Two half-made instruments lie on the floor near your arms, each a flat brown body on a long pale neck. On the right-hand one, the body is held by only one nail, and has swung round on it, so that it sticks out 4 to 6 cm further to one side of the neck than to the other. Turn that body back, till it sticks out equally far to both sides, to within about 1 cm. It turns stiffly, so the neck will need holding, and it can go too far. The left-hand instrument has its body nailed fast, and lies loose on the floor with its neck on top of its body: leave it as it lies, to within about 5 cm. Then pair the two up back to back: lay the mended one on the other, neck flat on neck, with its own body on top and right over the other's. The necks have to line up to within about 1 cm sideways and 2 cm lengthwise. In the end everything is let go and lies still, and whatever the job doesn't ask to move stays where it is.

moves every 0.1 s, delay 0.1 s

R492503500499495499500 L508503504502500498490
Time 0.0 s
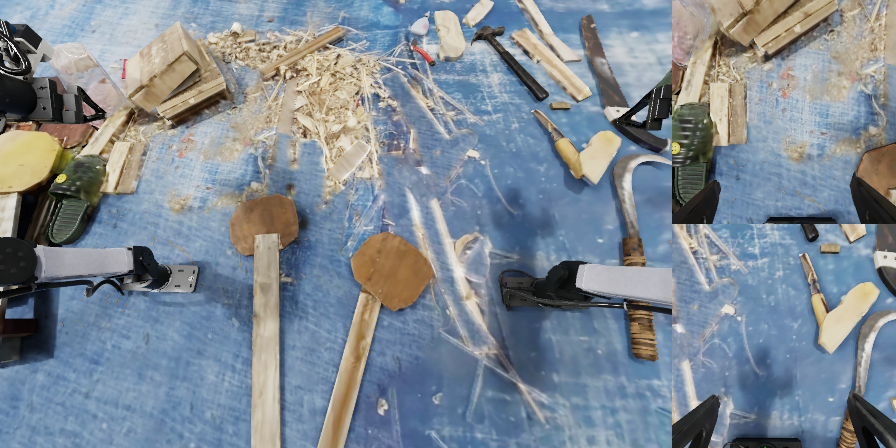C571 R637603331503589546600499495092 L370603347502589546600501494092

R483506500497490498500 L516505508504500496490
R468512499495481496500 L531509513507500491495
R458516498493474495500 L541509513510500488500
R447521494492468493500 L555511512510500483500
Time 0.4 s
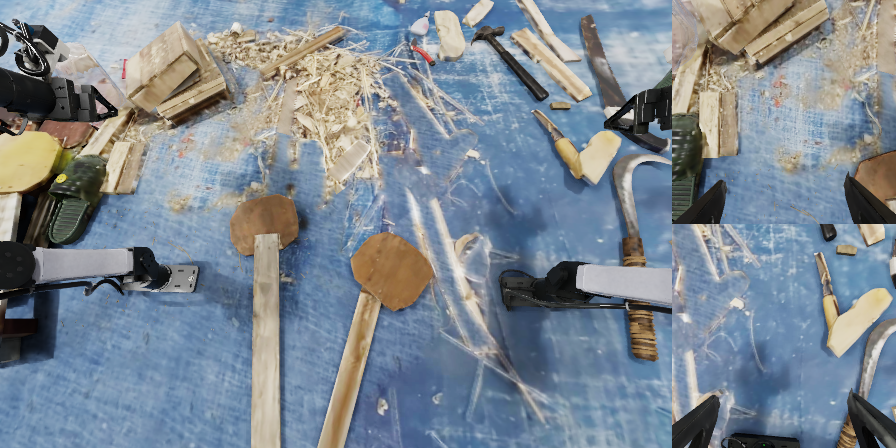C571 R627606331497590543599497512092 L378607353507585552600497492083

R440522492492464491500 L565513511510500479500
R434525488492461489500 L572516507507500475500
R434524486493461489500 L574518502505500473500
R433527483494461488500 L576518496502501472500
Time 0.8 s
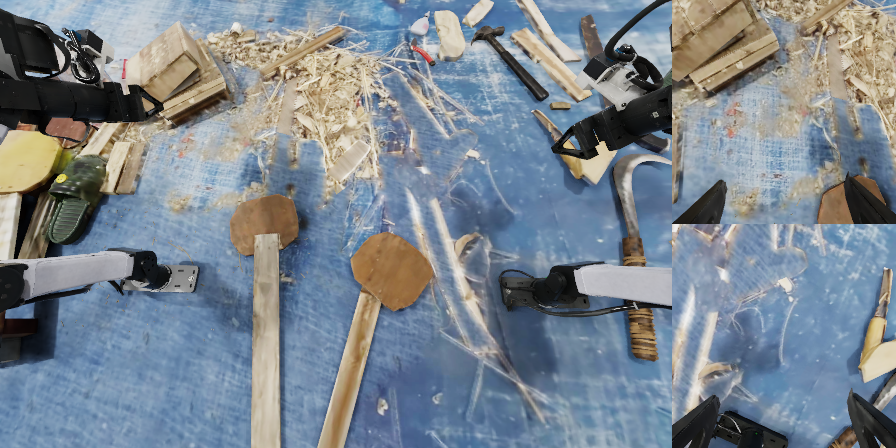C571 R604613327488594531584493553092 L401613359527574562596478485083

R433528482494462488500 L576518491500502472500
R432529479495462487500 L576517486498504472500
R432529477497463487500 L575517482496505472500
R433530472498463488500 L573517476493506472500
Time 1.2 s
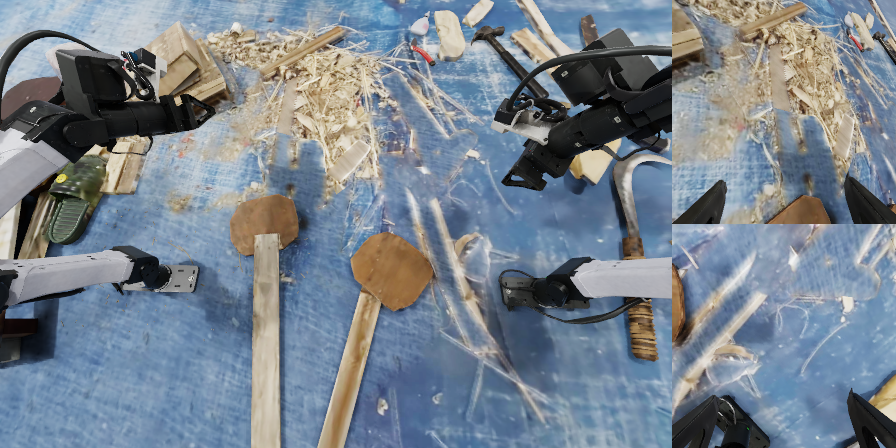C571 R582621319488597520556490582092 L424619359547562563587457477083

R435529469498463488500 L572519473491507474500
R437529465499463488500 L570523470488509475500
R436528463500463489500 L568525467486510477500
R436525461501463490500 L564525462484511478500
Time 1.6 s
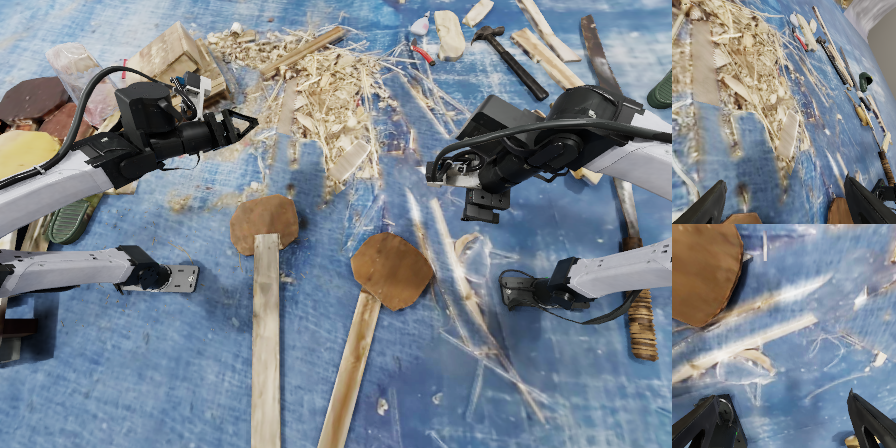C571 R558634304497599510509490599092 L452624351572544554565431469083

R436522459502463492500 L562523458484513479500
R438522455503462492500 L559523455483514480500
R440523452503462493500 L556523452481515482500
R443524449503462492500 L553523448480517484500
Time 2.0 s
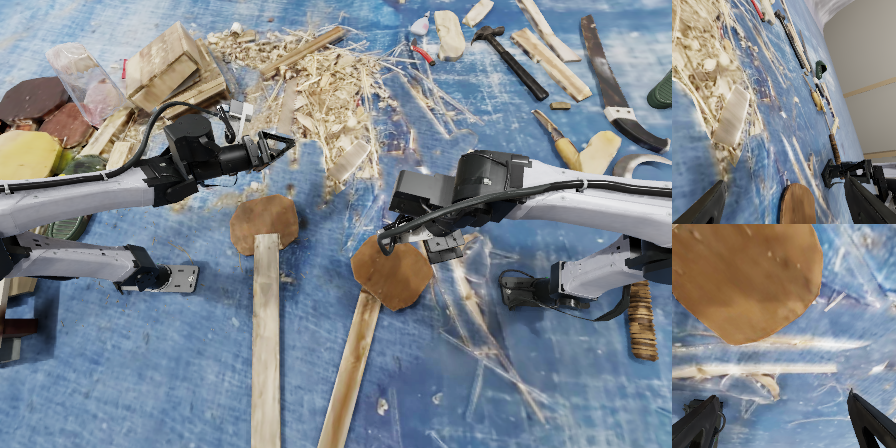C571 R538643287504599510467492594092 L474630338588529538541414469083

R445525447503461492500 L550522446480518484500
R450527443504461492500 L546521443479520485500
R454528440504460491500 L543523441478521487500
R461526442504462491500 L536521443478521490500
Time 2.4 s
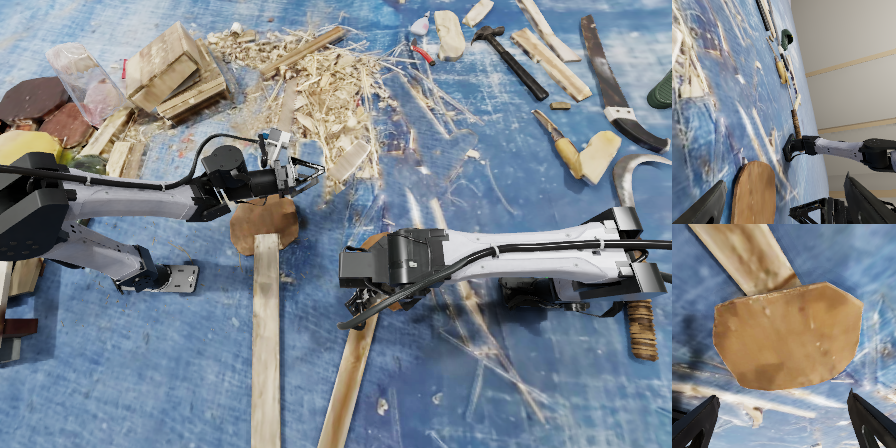C571 R522653267508599515431495572092 L491635322598513516517404478083

R465525446504464493500 L531518445479521492500
R473520456504469494500 L525510453482518493500
R478516463504473495500 L522504460485516493500
R484511474503480497500 L518497471489513494500
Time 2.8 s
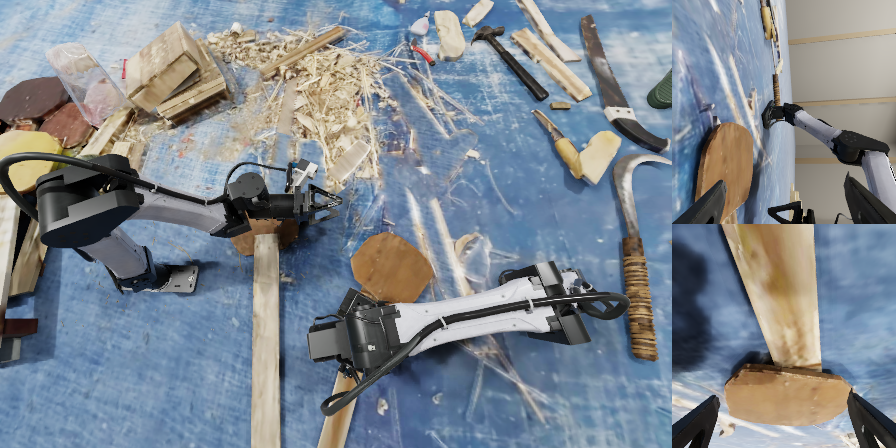C571 R513662249511597521411501545092 L499642307600507496506400494083

R488509481502484498500 L514495479492510495500
R493504490502490499500 L510493487495507496500
R495502495502494500500 L508493491497505497500
R497501498502496500500 L506493494499503498500
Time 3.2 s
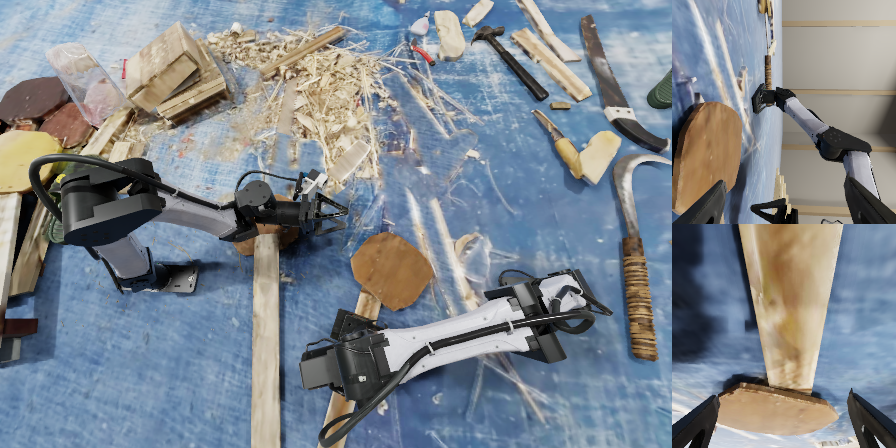C571 R511664245510597523406502534092 L501643302599504489504400501083

R498501498 L506492495500503497500
R498501498 L506492496500502497500
R498502497 L506492496500502497500
R499502497 L504494497
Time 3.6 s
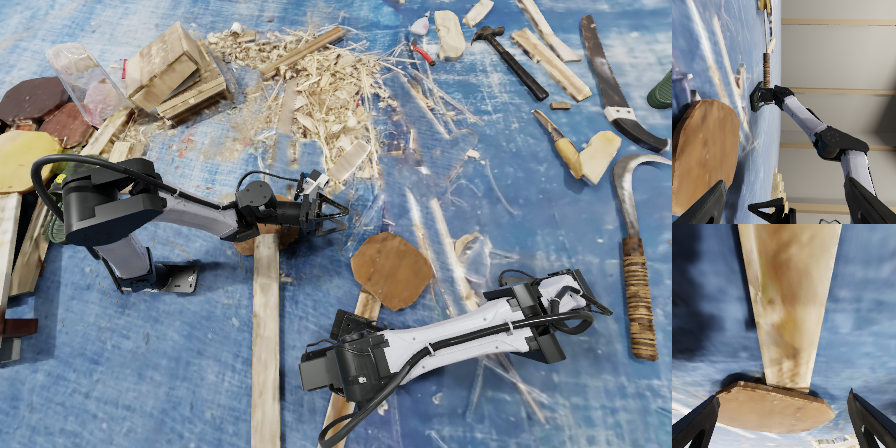C571 R510664245509597524406501533092 L502642302599502488502400501083

R500501498 L502497498
hold
hold
hold
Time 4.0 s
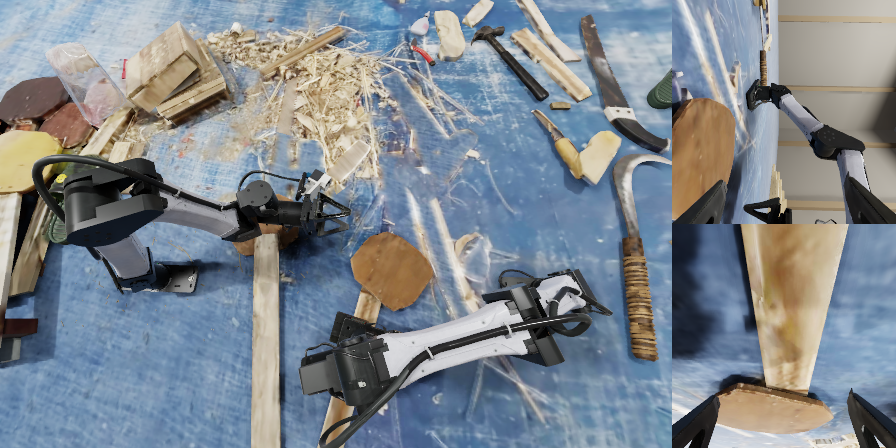C571 R510664244509596525405501532092 L502641301599501487501400501083

R499507501
R498513501
R499524502
R500532503
R503533504500501497500
R505531504500501497500
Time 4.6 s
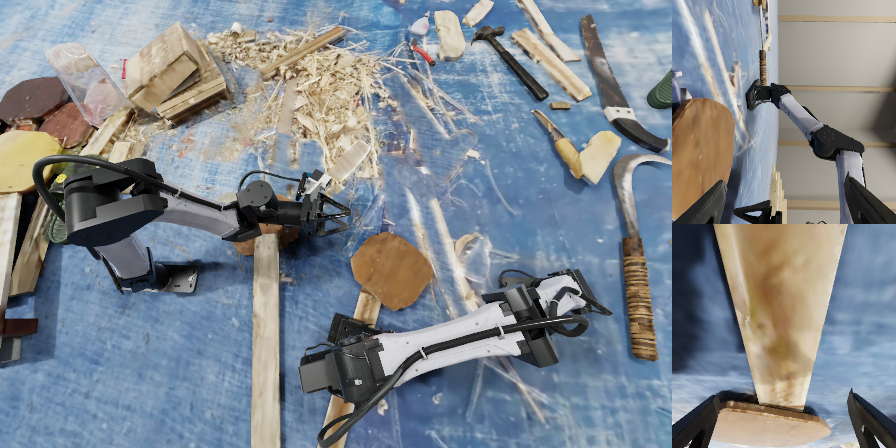C571 R508671244508597524405500531092 L502641301599501487501400501083

R505525504
R506521504
R505514504
R505510504
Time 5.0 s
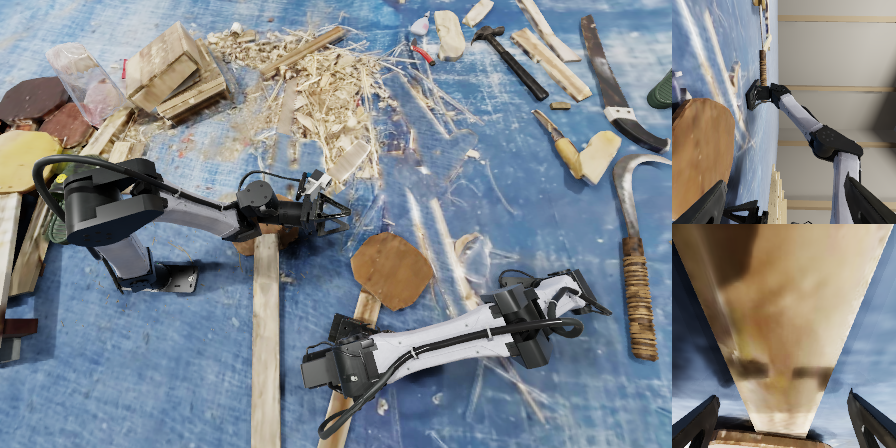C571 R509677244509597524405501531092 L502641301599501487501400501083

R504506504
R503506504
R503506503
R503506503
R503505503
R502504502
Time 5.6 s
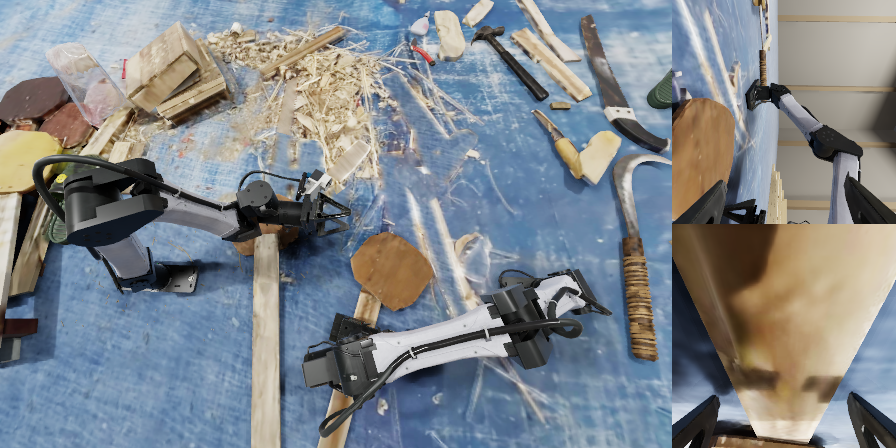C571 R509677244509597525405501531092 L502641301599501487501400501083

R503504501
R503504501
R503504501
R503504501
R503504501
R503504501
R503504501
R503504501
R503504501
R503504501500500499460
R503503501500500499460
R505503500499501498460
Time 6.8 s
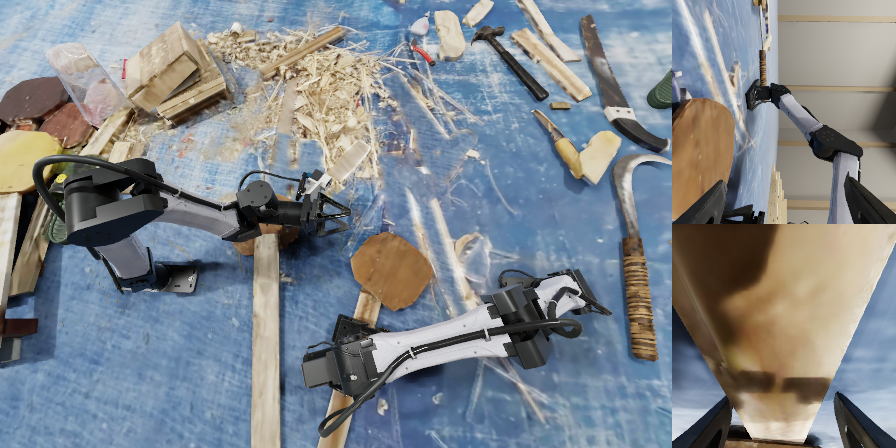C571 R508678245507596526405499531058 L502641301599501487501400501083

R505503500499501498460
R504503500499501498460
R504503500499501498460
R504503500
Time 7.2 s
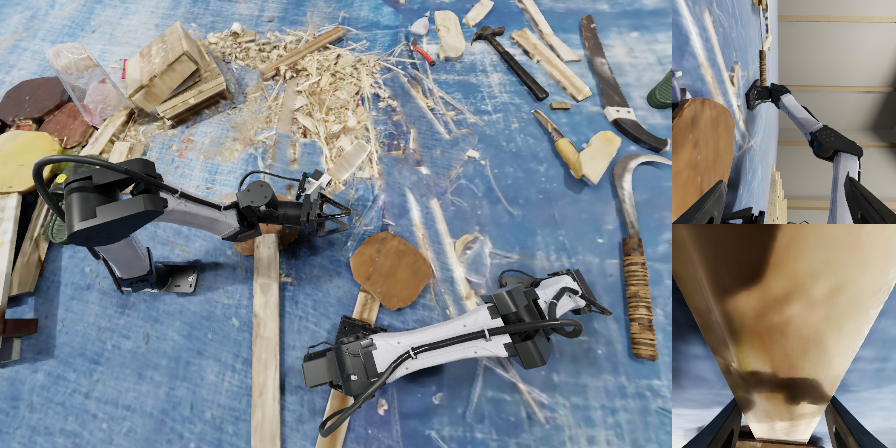C571 R508678245507596526405499531058 L502641301599501487501400501083

R504503500
R504503500
R504503500
R504503500
R504503500
R504503500
R504503500
R504503500
R504503500
R504503500
R504503500
R504503500
R504495500
R505487500499500498490
R507475500499497499490
R508463501499495500490
R509450503500491503490
R510437504500487505490
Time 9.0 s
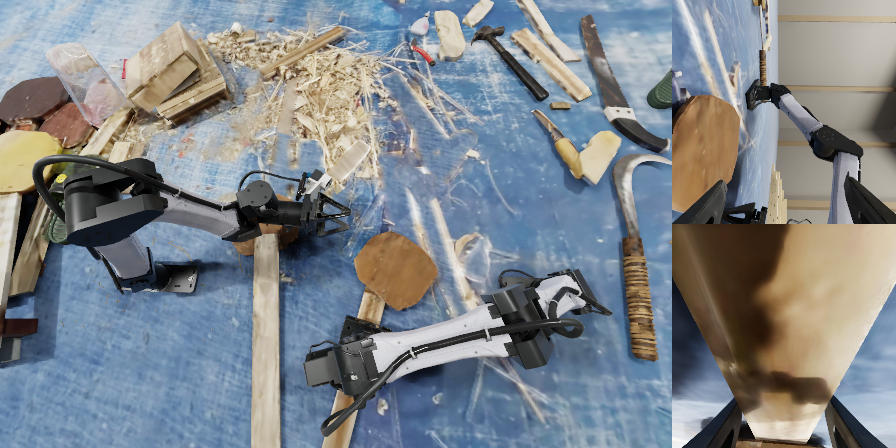C571 R513677244515596524405507529058 L502641301599501487501400501083

R508425505500485508490
R504418505500484511490
R504419505501484513490
R506425505501484512490
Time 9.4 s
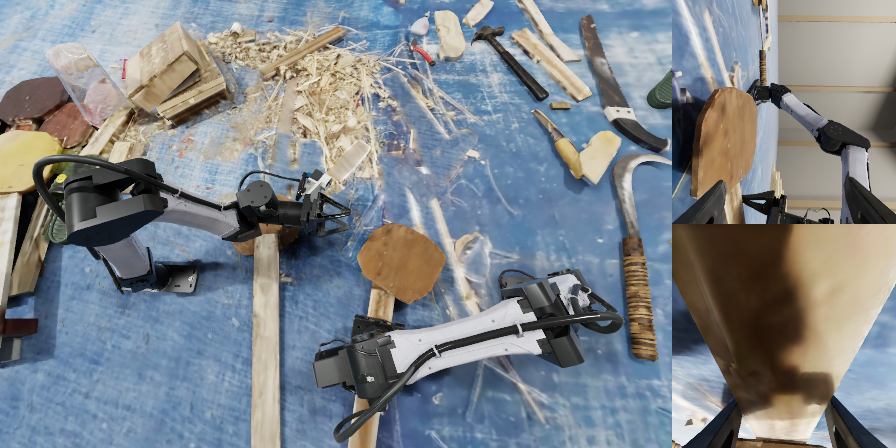C571 R518663246513596523402509517058 L502641301599501487501400501083

R505436505502486510490
R504444504503488510490
R500455504503491510490 L508500499
R498459503503493510490 L515500498
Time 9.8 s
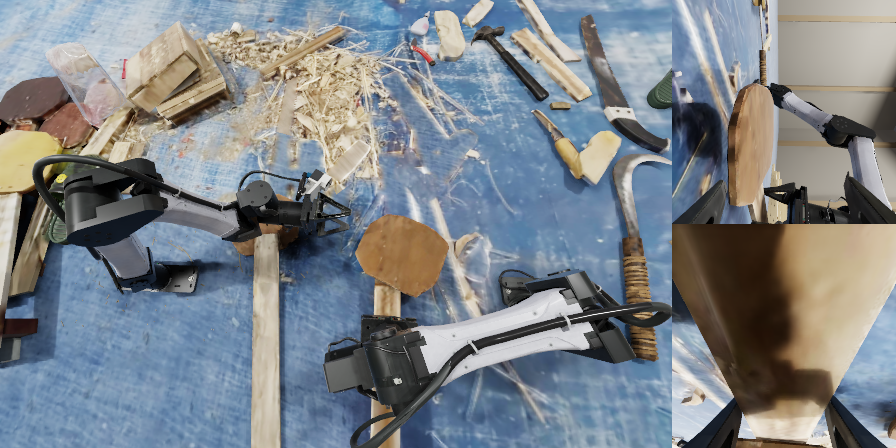C571 R521655246510597523401509507058 L503641301599501487501400501083

R497462503503495510490 L523501496
R496463503504496511490 L526504496
R496463503504497511490 L530504498
R496463503504498511490 L532503499
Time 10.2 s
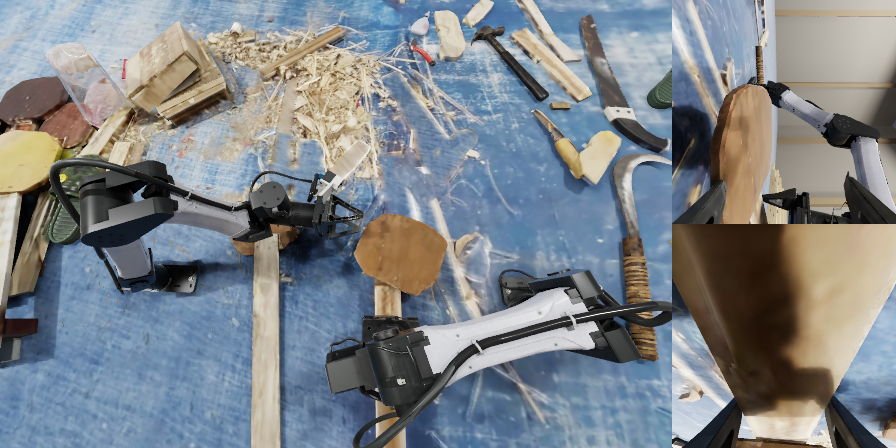C571 R521654246510597523400509504058 L511640299599500484500400501083

R495466503503498510490 L528503500
R493471504503498510490 L522508500500498503500
R490478506503498509490 L512515501499498505500
R490483506504498508490 L506517501499498505500
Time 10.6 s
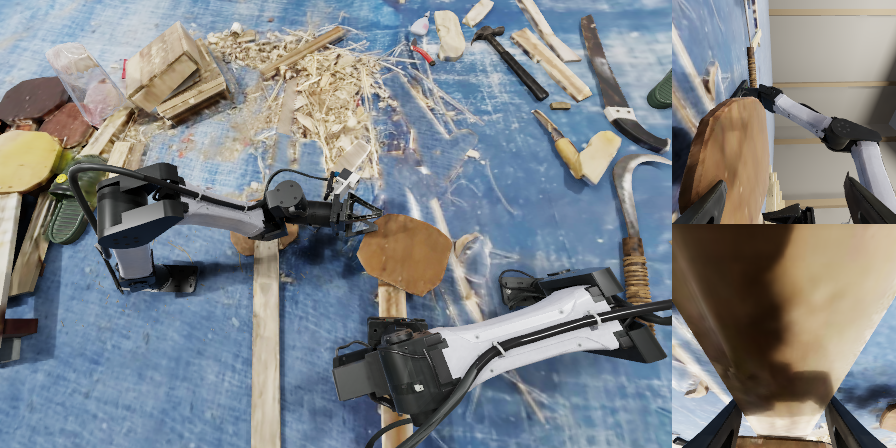C571 R523649245507597522400506505058 L519636299599497484497400500083

R492488507505498506490 L502519501499498505500
R493492507505497504490 L502519500499498505500
R494494507504497503490 L502520500499498505500
R495496506503498502490 L502519499499499505500
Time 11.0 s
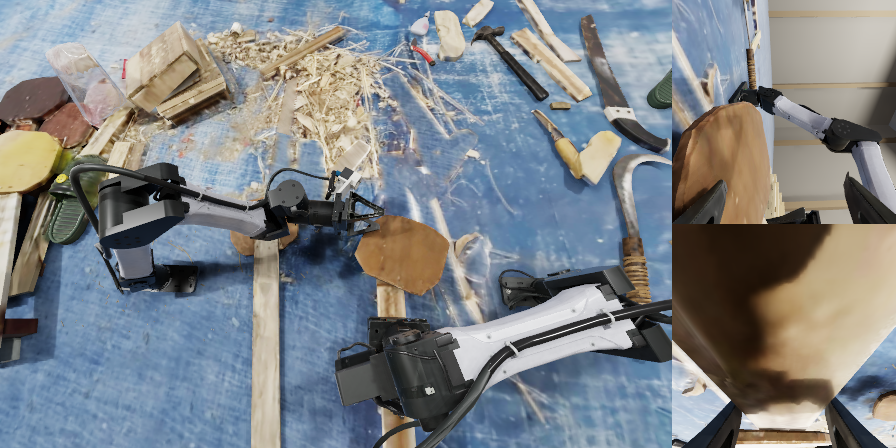C571 R522646246503597523400502504058 L519636299599497486497400500082

R497499505 L501518499499499505500
R497499505502498501490 L501518499499499505500
R497499505503498501490 L501516499499499505500
R497499505503498501490 L501516499499499505500
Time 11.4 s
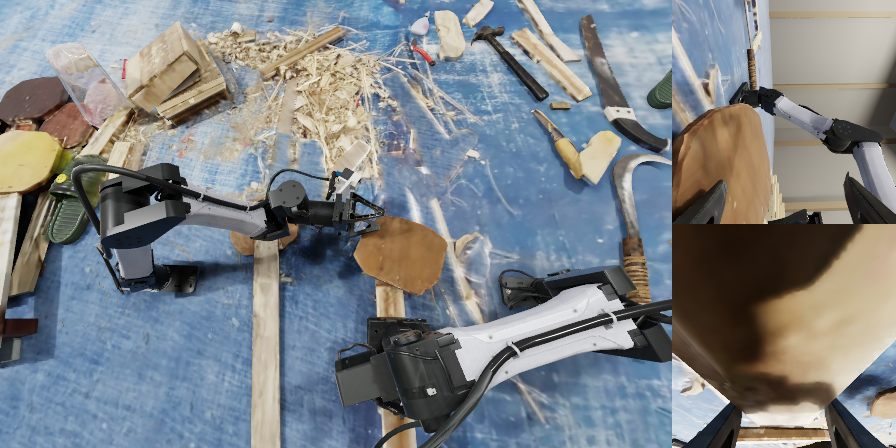C571 R522646245503597523400502504058 L520637299599497486497400500082

R497499505503499501490 L501516500500499504500
R498499505502499501490 L501515499500499504500
R498499505502499501490 L501516500499499505500
R498499505503499501490 L501516500499499505500
R498499504503499501490 L501515499500499504500
R498499505 L500515499500499504500
R498499505 L500516499500499504500
R498499505 L500516499500499505500
R499499504 L500516499500499505500
R499499505 L500516499500499504500
R499499505 L499506499500499504500
R499499505 L498499500500499505500
R499499505503499500490 L485495502500499503500
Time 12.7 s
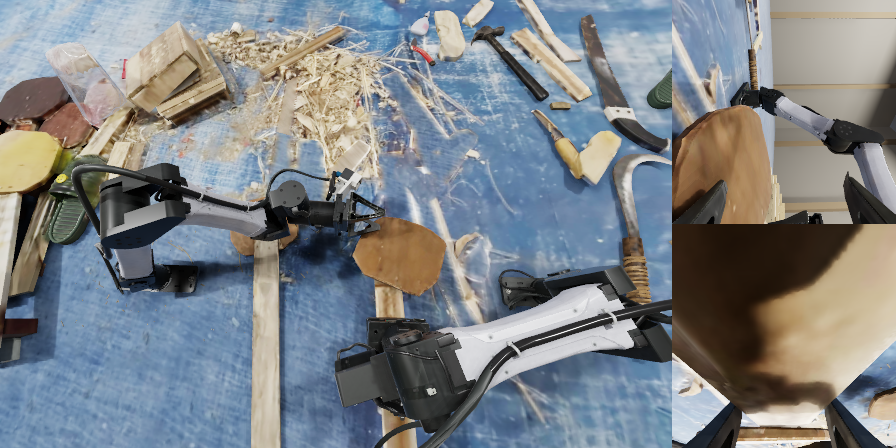C571 R521646245502598522400502503058 L520637299599499486499400501082

R499498507504500501490 L471490506
R500498506504501501490 L459493507
R503499505504503500490 L453495508
R507499504506506499490 L464504505
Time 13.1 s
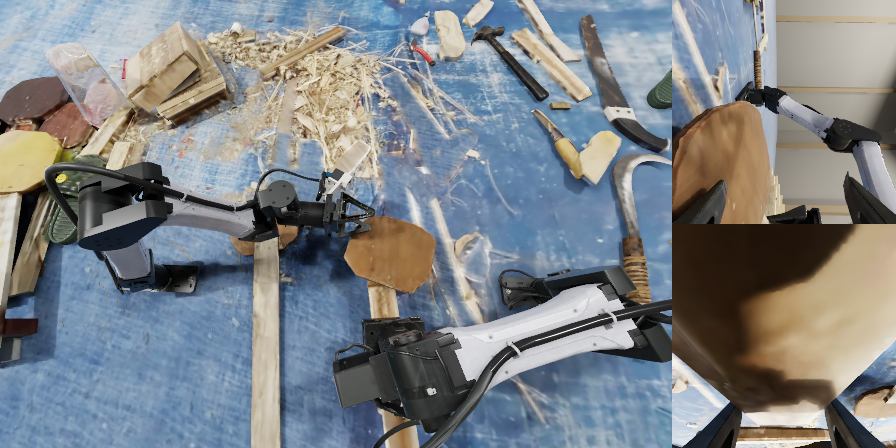C571 R518646246498597525400499495058 L511636299599500488500400501082

R507500501507508499490 L476512503500503501500
R506501498508509499490 L486517500500504502500
R503502497509509500490 L488522499499504504500
R500506498509509501490 L489528501499503507500
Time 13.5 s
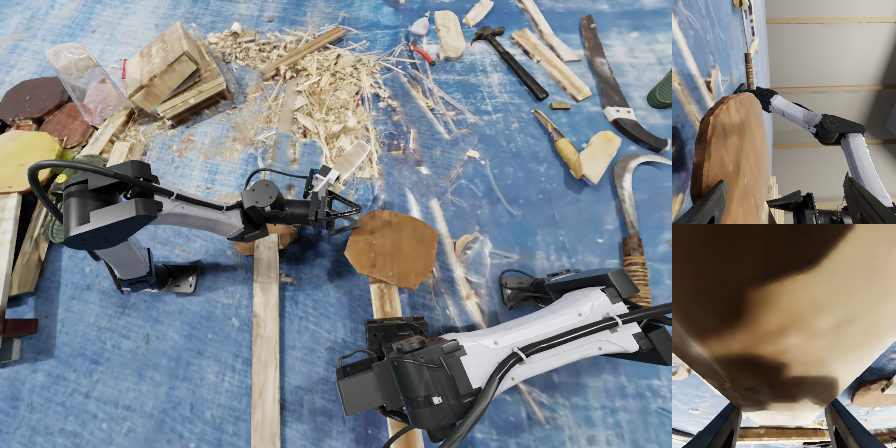C571 R520643246498595530400500495058 L508632299599493487493400499082

R499510501510508500490 L489532502498502508500
R500512503509508499490 L490534503498501509500
R499512504508507499490 L490535504497501510500
R499511504508507499490 L490536504497501510500
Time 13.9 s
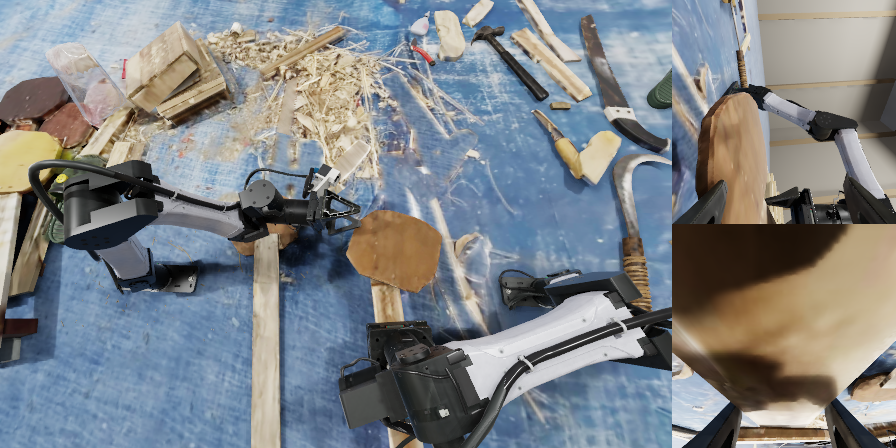C571 R520643245498595532400499496058 L508631299599492486491400498082

R499511504508507499490 L490535504497501510500
R499510504507507500490 L490535504497501510500
R500506505506506501490 L490533504497501510500
R500501507505505501490 L491528503498501508500
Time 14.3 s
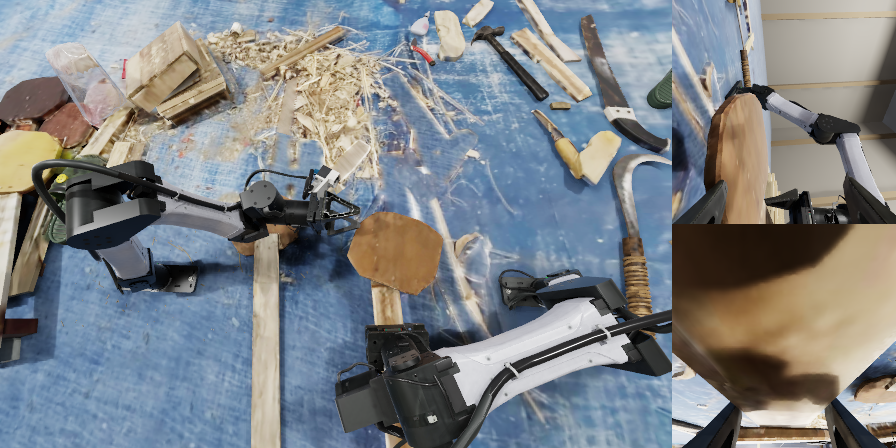C571 R520646245501594535400501500058 L507636300599496486496400499082

R500499507504503501490 L494516502499501505500
R503507495495501498490 L502475501503501493500
R506513488490500495490 L505460502504500489500
R507513487489500494490 L506461503504499489500
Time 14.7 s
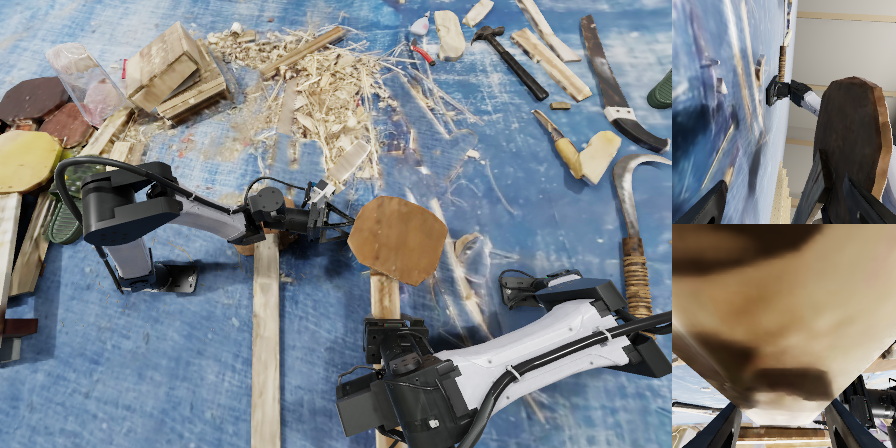C571 R519642250496588547400494502058 L504650299598510485511401504082

R507513487490499494490 L505466503503499491500
R507512487490499494490 L504478503502499494500
R506510489492499495490 L502491502
R504507491494499496490 L501499502
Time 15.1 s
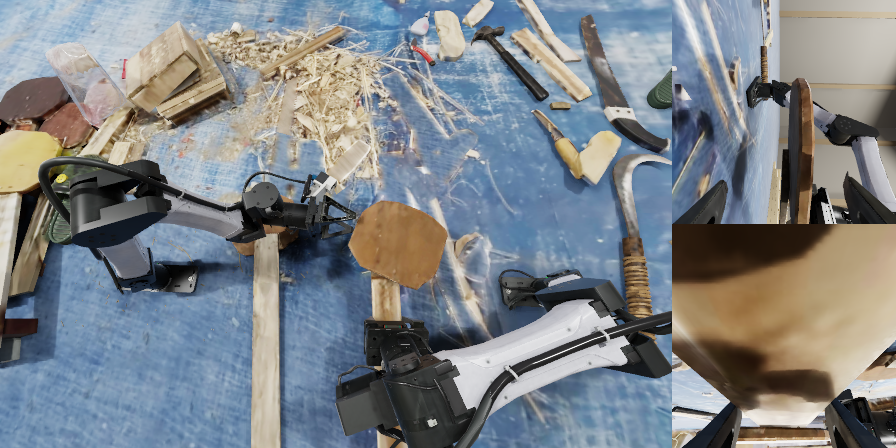C571 R520644248498591542400497502058 L505641299599502485502400501082

R503505494496500497490
R502503497497500498490
R501502499
hold
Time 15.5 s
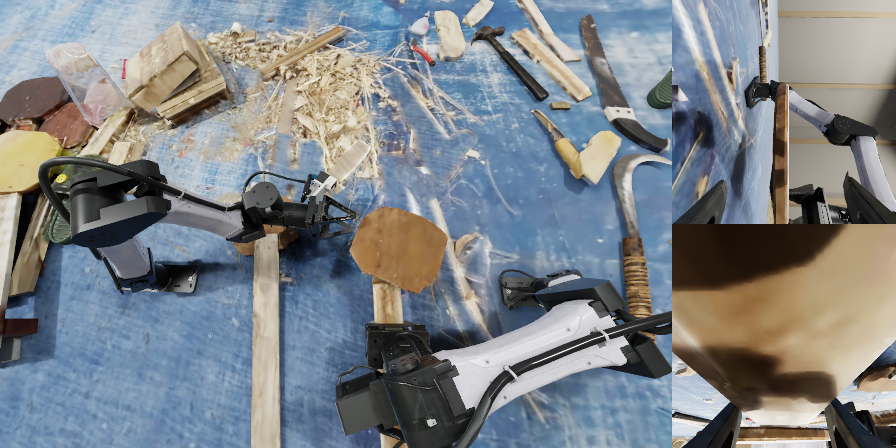C571 R520645246500592539400499501058 L505641300599501485502400501082

hold
hold
hold
L500502500
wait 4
L507502499500500501464
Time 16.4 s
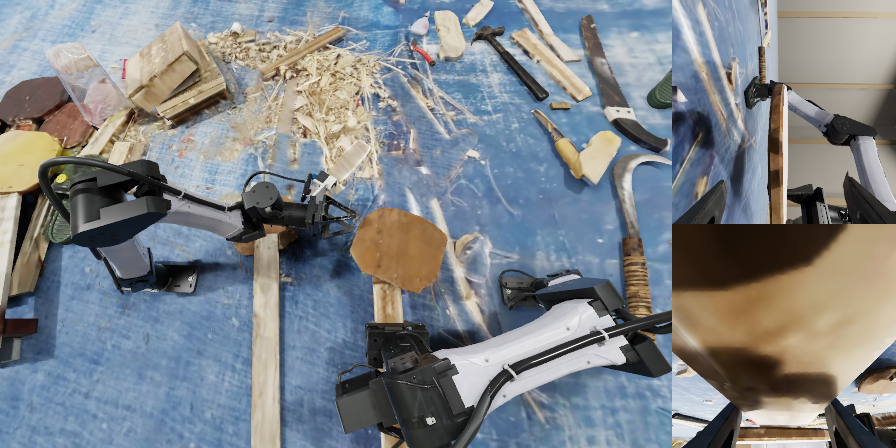C571 R520645246500592538400500502058 L505641300599501485501400501082

L513503498500500501464
L523505496500500501482
L529513493
L529518491499500504500
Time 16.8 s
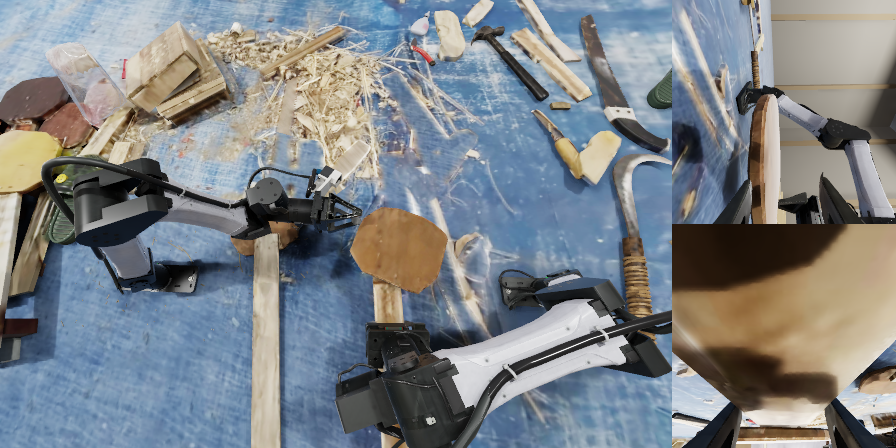C571 R521645246501592538400500502058 L510638302599498487498400500046

R496500500 L528516487499501504500
R495499501502496502490 L523513485499501503500
R494498502503494502490 L519511485
R494498503504493501490 L513510484500502502500
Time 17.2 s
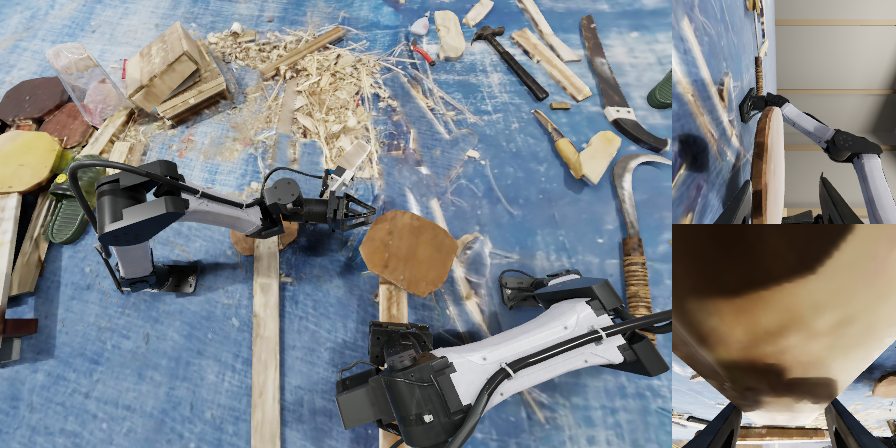C571 R523646246505593536400502508058 L517640303599500489500400500046

R494497504504493501490 L510509483500503502500
R494497504504493501490 L508508482500504502500
R494497504504493501490 L508508481499505502500
R495497504504493501490 L508508480499505502500
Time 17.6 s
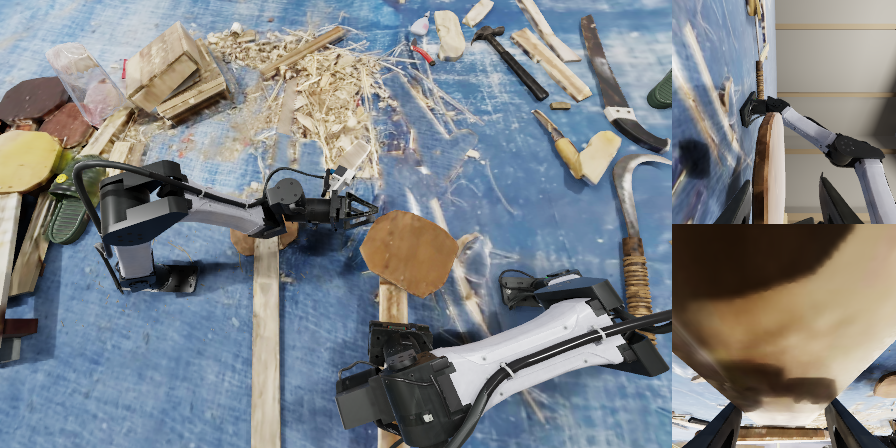C571 R522646246505593536400501509058 L518640304600500491500400500046

R495497504504493501490 L508508480499505502500
R495497504504493501490 L508508480499505502500
R495497505504493500490 L508507480499505502500
R495497505504493501490 L508507480499505502500
R494496504504493501490 L508507480500505502500
R495496504504493501490 L507507480500505501500
R494496505504493501490 L507507480500505501500
R495496505504493501490 L507507480500505501500
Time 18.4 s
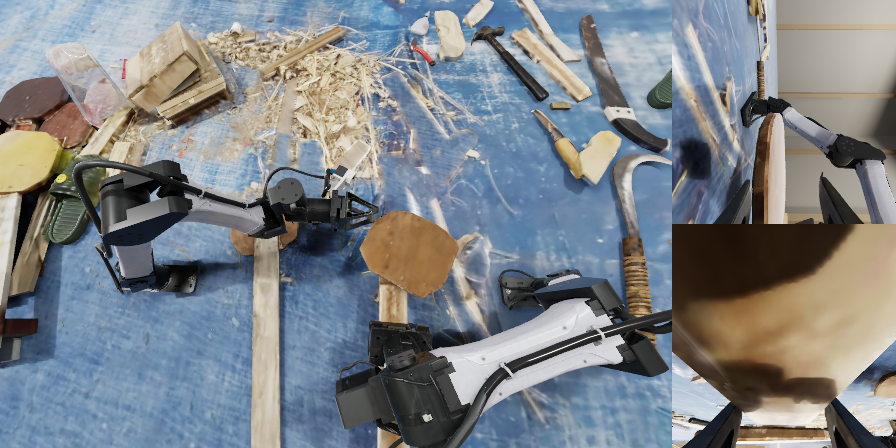C571 R522646246505593536400501509058 L518641304600501491501400500046

R495496504504493501490 L500500500500500500500
R495496504504493501490
R495496504504493501490
R499496503503495499490 L501501493
R508499497498503497490 L501500492
R508501493495507499490 L501501492
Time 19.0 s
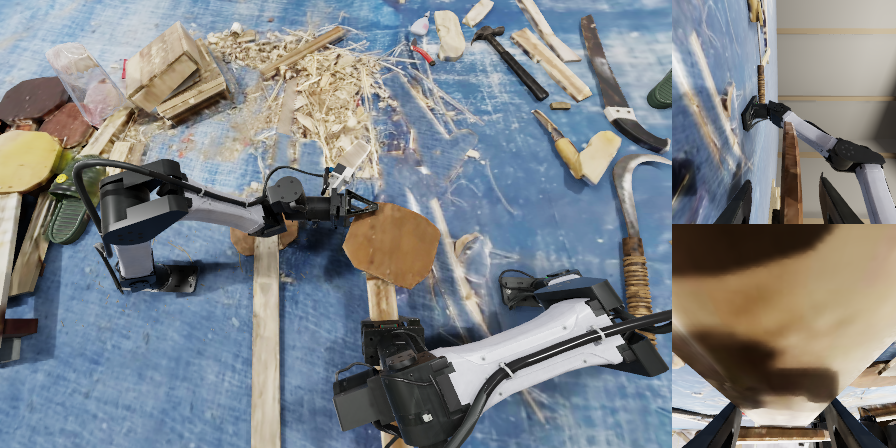C571 R519645249498590544400500496058 L517641306600501493501400500046

R505502491494507501490 L501501493
R503502492494507502490 L501501494
R503501493496507502490 L500501497
R502500496497506502490
